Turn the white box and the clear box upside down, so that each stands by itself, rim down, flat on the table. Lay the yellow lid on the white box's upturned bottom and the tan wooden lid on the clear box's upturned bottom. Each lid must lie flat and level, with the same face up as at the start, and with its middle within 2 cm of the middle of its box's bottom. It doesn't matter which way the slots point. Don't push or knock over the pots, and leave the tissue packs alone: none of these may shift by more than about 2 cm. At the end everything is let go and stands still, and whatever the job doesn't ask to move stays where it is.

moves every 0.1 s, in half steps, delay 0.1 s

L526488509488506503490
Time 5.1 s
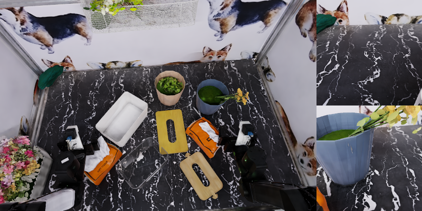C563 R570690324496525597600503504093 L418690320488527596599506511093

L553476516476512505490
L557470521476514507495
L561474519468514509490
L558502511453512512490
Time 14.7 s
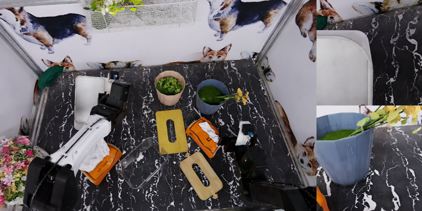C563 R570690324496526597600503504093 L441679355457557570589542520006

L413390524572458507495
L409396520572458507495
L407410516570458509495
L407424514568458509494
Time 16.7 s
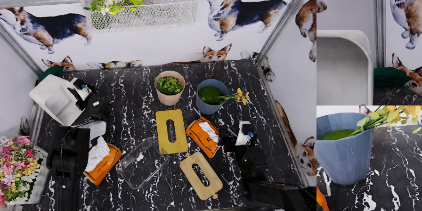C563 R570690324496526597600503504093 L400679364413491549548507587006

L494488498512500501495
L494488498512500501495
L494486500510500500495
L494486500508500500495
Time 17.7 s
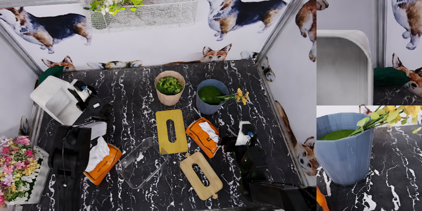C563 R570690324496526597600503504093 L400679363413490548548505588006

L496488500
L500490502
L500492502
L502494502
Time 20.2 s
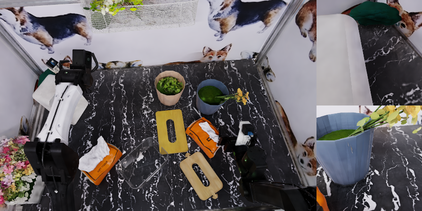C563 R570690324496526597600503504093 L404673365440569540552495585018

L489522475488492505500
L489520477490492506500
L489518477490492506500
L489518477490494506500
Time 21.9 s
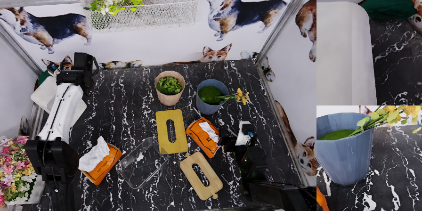C563 R570690324496526597600503504093 L402677361437570533549502587018

L504492500
L504492500500500500481
L504492500500500500481
L502492500500500500494
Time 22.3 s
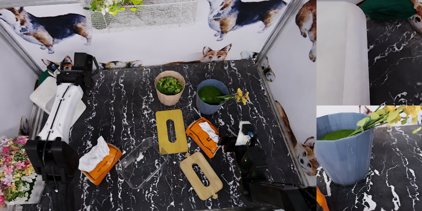C563 R570690324496526597600503504093 L402677361437570533549502587007

L502492502502500500494
L504494502502500500494
L520492493509500512494
L537490482517500527494
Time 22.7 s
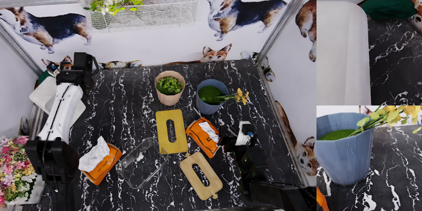C563 R570690324496526597600503504093 L402677361437570533549502587007

L547488470524500539494
L555490472530500543494
L541494482534498546494
L526498491534496546494
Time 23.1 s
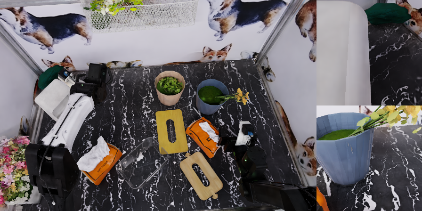C563 R570690324496526597600503504093 L410676356427556540550503586007

L506504502534496546494
L492508510534496546494
L471512515532496543494
L467514519528496539494
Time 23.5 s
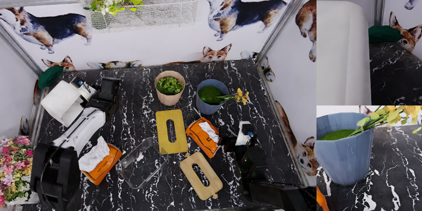C563 R570690324496526597600503504093 L413677355418531548550501586007

L469512521523498531494
L469512521521496527494
L473512515517496523494
L478510509515498521494
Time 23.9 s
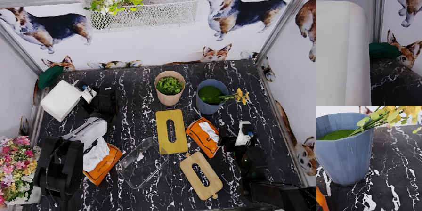C563 R570690324496526597600503504093 L410679358415513550551500586007

L480510505513498517494
L480512503511498517494
L480516503509500516494
L482520501507500512494
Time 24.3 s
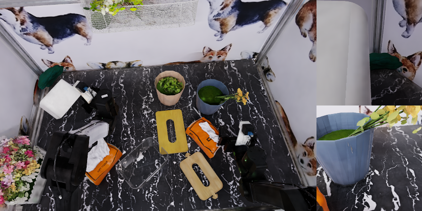C563 R570690324496526597600503504093 L407680360413503549549499587007

L488514501506502508494
L492508502504504506494
L496506502502504504494
L496512504500506504494
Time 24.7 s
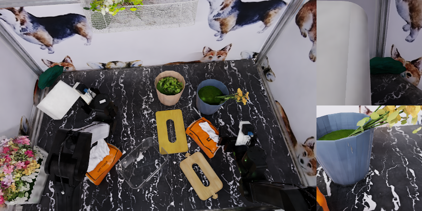C563 R570690324496526597600503504093 L406680359412498547547498588007

L496518504498506502494
L498518504498506502494
L498520504498506502494
L500518504496506502494
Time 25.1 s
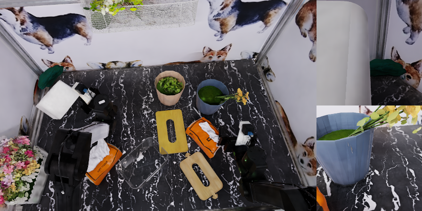C563 R570690324496526597600503504093 L405680359412498547547497588007

L502514504
L502506502
hold
hold
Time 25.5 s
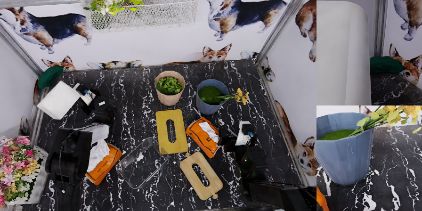C563 R570690324496526597600503504093 L405682360413498550550499587007

hold
hold
L500498500500498500514
L500498500500498500513
L500498500500498500510
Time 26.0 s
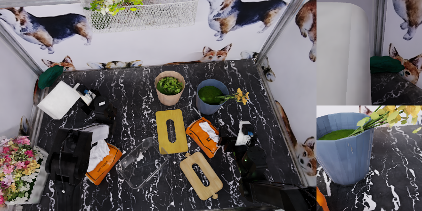C563 R570690324496526597600503504093 L405682360413498550550499587013

hold
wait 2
L516518491494502490500
L533536481485504481500
L545550472479506475500
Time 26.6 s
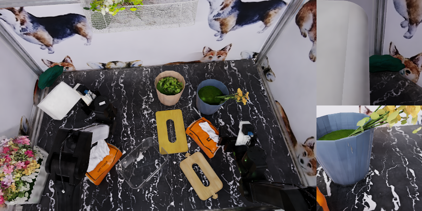C563 R570690324496526597600503504093 L405684359413500550550500587018

L554548466479506471500
L554552464483504473500
L546564462485502477500
L542568462487500479500
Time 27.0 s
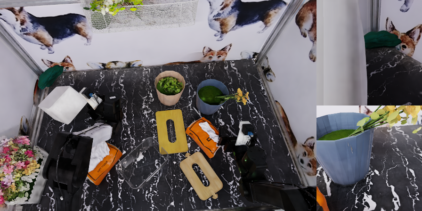C563 R570690324496526597600503504093 L413692356416515552553503585018

L540564464489498481500
L537562468491498480500
L535564472491498480500
L536566468487498479500
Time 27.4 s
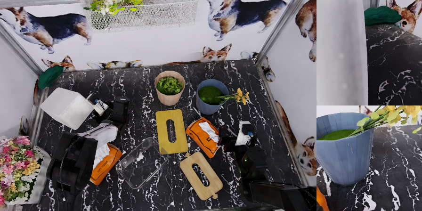C563 R570690324496526597600503504093 L420701352419526552554501584018

L536566464485496481500
L544550456483496481500
L548532454485496483500
L538520460487496487500
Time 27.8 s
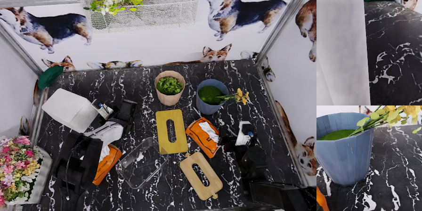C563 R570690324496526597600503504093 L426709349422538550554500584018

L530512459488496493500
L524504463490496498500
L522502465492496498500
L519498469492496500500
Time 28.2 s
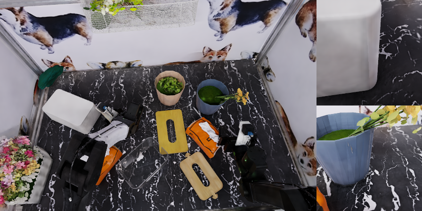C563 R570690324496526597600503504093 L432710345424544549554499584018

L519496473494498500500
L517494475
L515496475494498502500
L515494477
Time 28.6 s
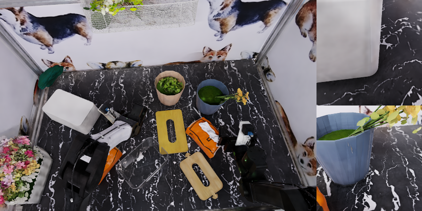C563 R570690324496526597600503504093 L435711343425546548554499584018

L513492481
L509494482
L503496484
L501496486
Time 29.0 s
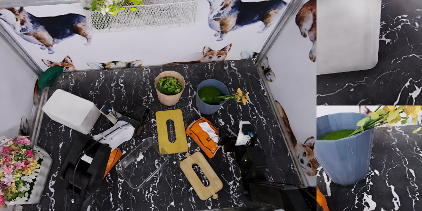C563 R570690324496526597600503504093 L437710342425546548553499585018

L501498488
L501496488
L500496490
L500498492
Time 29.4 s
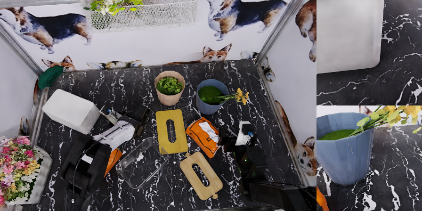C563 R570690324496526597600503504093 L437710340425547547553501585018

L498496496
L498496500
L498496502
L498496502
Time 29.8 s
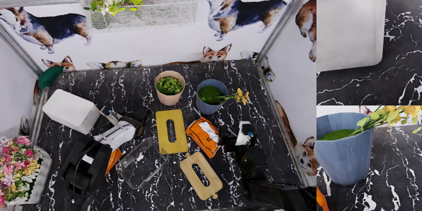C563 R570690324496526597600503504093 L437710340425547546553502585018

L498496502
L498496502
hold
hold
hold
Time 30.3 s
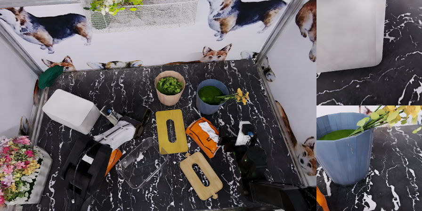C563 R570690324496526597600503504093 L437710340424546546553502585018

hold
L504484498
L510468494
L512430493
L514396491
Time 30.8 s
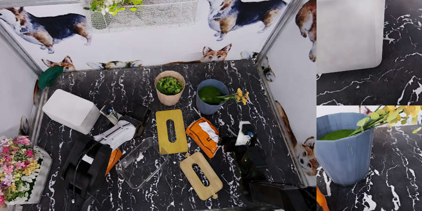C563 R570690324496526597600503504093 L438709340424546546553503585018

L525394473494514498500
L532408455488528499500
L539438438478540503506
L545464434472546505506
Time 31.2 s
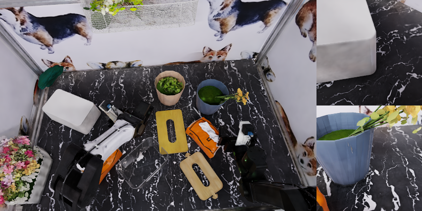C563 R570690324496526597600503504093 L441693336427546551559503581019

L549476442470548505507
L548476446470550503500
L550476448470550501506
L552478450472550501500
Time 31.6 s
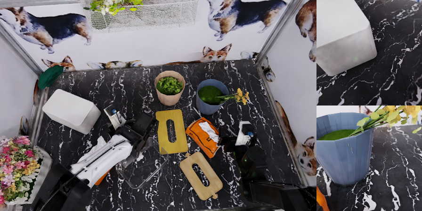C563 R570690324496526597600503504093 L448687326437550560575517564028

L552482450470550501505
L552490448470552501500
L552492448468552501505
L550492446468552503500
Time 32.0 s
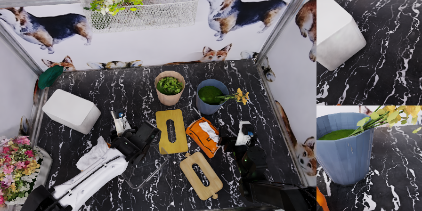C563 R570690324496526597600503504093 L455682318451556566587525543034

L553492444468552503505
L551494440468554505500
L549496438466554504505
L549496438466554504500
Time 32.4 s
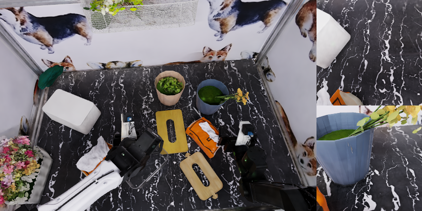C563 R570690324496526597600503504093 L462678311466564569593531517040

L549496436466552504505
L551494436466554504500
L553490436468554503506
L555484438470554501500
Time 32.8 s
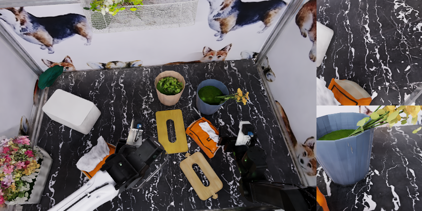C563 R570690324496526597600503504093 L469677303479572566593536490046

L555484438470554499500
L555488436470552499500
L540494454476538497500
L538496454478536497500
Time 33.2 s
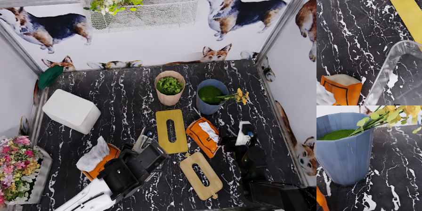C563 R570690324496526597600503504093 L475675295491580559586536464049

L534496455480534497500
L538492456480536495500
L532490465484528493500
L529490471486524491500
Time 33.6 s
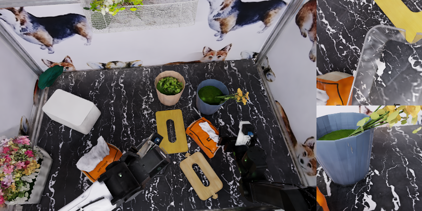C563 R570690324496526597600503504093 L479675289497585553579535449049

L527490473488522491500
L529490471488522491500
L529488473488520491500
L527488473488520491500
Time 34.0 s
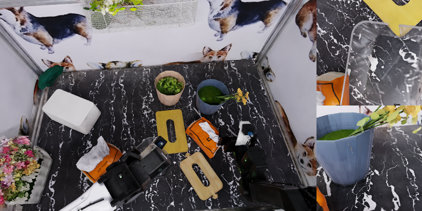C563 R570690324496526597600503504093 L481675287500587549574533441049

L527490473488518491500
L525494475490518492500
L521494479492514492500
L519494485494510492500
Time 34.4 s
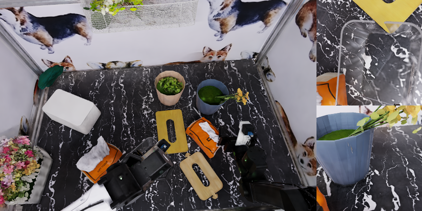C563 R570690324496526597600503504093 L482675284503589546570531435049

L517494489494508490500
L516492491494506490500
L516492491496506490500
L516492491496504490500
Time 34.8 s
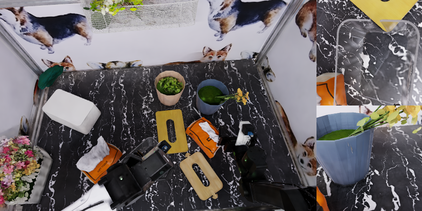C563 R570690324496526597600503504093 L483675284503589545569530434049

L514492493496504490500
L512492497498504492500
L508492498500502494500
L506496502
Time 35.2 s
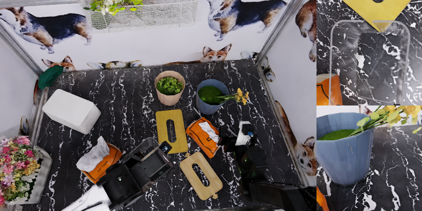C563 R570690324496526597600503504093 L484674282507590543568527432049

L504498502
hold
hold
hold
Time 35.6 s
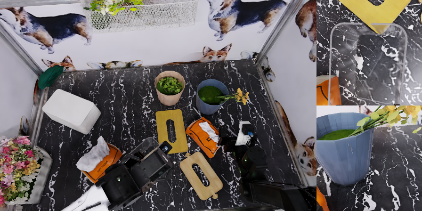C563 R570690324496526597600503504093 L484674283508590543569526432049

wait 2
L514512497486500501500
L530520493474502501500
L541534490460502502500
L537550482452504506500
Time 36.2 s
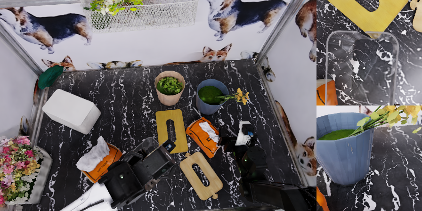C563 R570690324496526597600503504093 L489673283511591539568522430049

L523560479452502506500
L515560481456500506500
L507564484466500506500
L504568490476500505500
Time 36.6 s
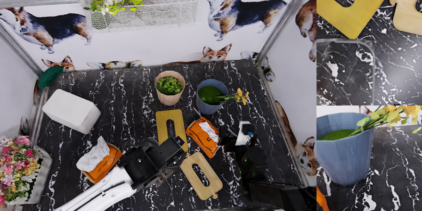C563 R570690324496526597600503504093 L496680282512597520567507426049

L498568494484500505500
L496568500488500505500
L492568502490498506500
L492556502492498506500
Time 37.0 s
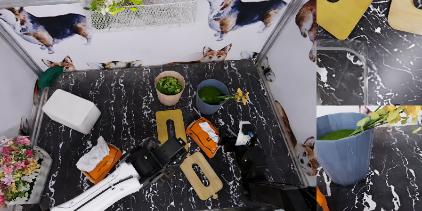C563 R570690324496526597600503504093 L497685282512598517566505425049

L490550500492498506500
L490546502492498506500
L488550499492498508500
L486552499492498510500
